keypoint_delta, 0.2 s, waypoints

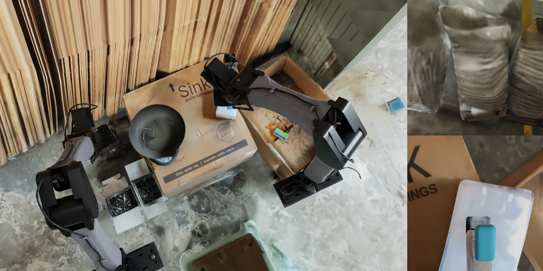R 78 947 376, -2 94 33, 100 0 7, 12. L -358 1101 267, -10 96 25, 82 -6 57, 59. Camera 1243, 0 97 25, 100 0 0

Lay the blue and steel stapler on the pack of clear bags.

R504518504512500500489500499 L498499500500500499507502505
